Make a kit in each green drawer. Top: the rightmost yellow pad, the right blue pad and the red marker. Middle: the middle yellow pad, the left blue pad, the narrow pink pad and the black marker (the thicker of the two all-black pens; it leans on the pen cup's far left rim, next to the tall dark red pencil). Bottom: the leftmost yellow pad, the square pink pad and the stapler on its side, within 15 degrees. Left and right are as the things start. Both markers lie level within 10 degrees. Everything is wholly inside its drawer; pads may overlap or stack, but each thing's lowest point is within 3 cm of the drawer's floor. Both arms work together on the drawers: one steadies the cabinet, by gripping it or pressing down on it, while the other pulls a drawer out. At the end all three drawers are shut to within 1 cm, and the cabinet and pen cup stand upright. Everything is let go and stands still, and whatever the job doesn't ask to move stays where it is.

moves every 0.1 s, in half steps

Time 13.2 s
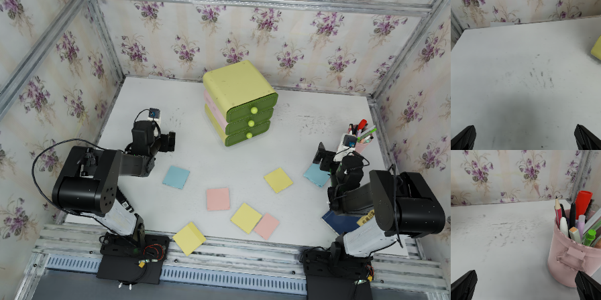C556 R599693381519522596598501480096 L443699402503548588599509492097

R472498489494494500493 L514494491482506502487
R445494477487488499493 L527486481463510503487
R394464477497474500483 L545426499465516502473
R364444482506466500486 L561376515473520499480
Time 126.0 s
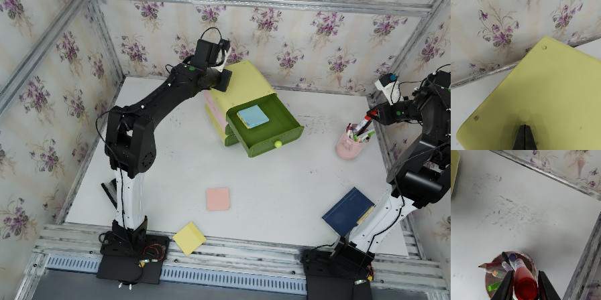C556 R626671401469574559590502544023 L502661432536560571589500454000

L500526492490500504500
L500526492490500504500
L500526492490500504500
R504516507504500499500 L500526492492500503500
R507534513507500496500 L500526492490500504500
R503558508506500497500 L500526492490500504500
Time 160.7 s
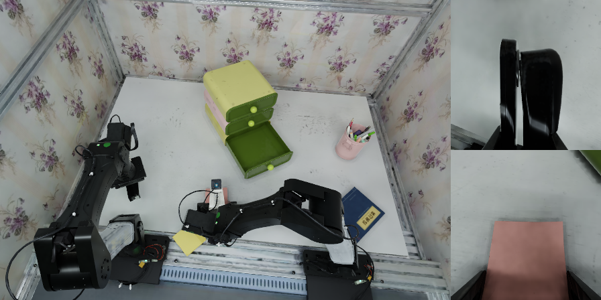C556 R496718338494569572600500508076 L429696350491596525592499538040

R506506497497500497460 L649466545497580500490
R506506497 L648466540497582500490
R506506497 L652466539497584500490
R507480493 L653470537499586499490
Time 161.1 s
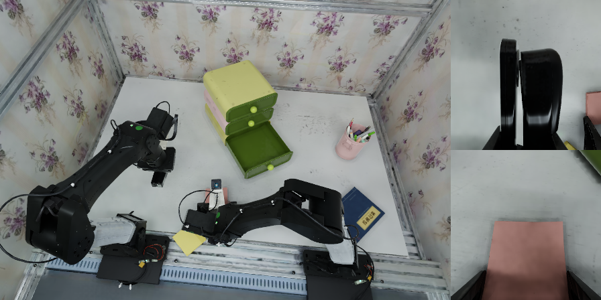C556 R496718338494569572600500508076 L457689359505597525599499488040

R507454487 L656472535499588499490
R507434482 L658478536497590497490
R507414479 L659480537497590497490
R496418487 L659488537497588497490
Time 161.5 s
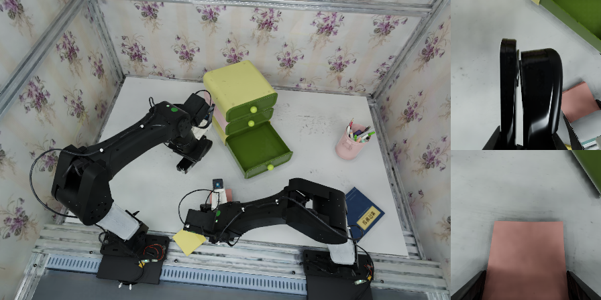C556 R501717336501573568599491509076 L482685367515597520585498447040

R482422496506502514490 L657494533496588499490
R467428502510502521490 L655502533494580500490
R462428505512502525490 L652510536494572500490
R460430506512502525490 L638516531493556502490
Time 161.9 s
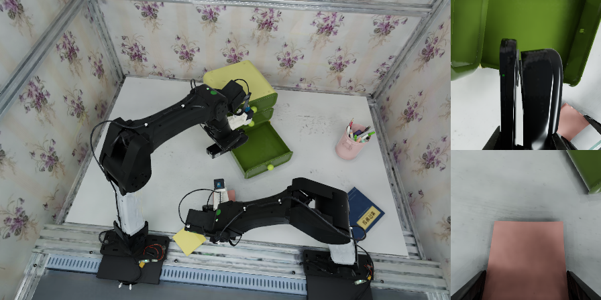C556 R503716335503575566599488509076 L508684377522597514560498420040

R459430508513502527490 L622522524492542503490
R461434509513502527490 L619520527496530499490
R468448510513504521490 L624518536501524493490
R480468512510504513490 L598536525501518493490
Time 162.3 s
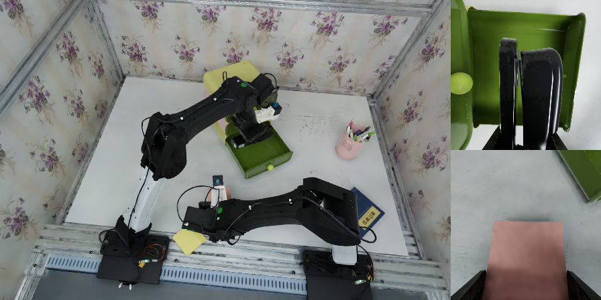C556 R499709335497574568600496509076 L526686385525596512549498413040

R490488510507502504490 L571558510500514494490
R500500506 L531580488496510499490
R501502504 L518590484496508499490
R503504503 L511596483496506499490
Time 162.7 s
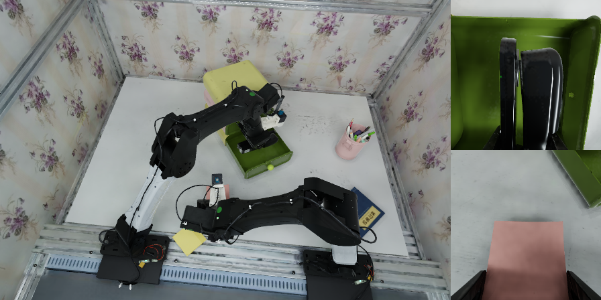C556 R498707336496571570600499508076 L532697386524596511547498412040

R504506501 L515582484499506496490
R504506501 L522568488501506493490
R503506500 L524562487501508493490
R506506500 L520556486500506494490
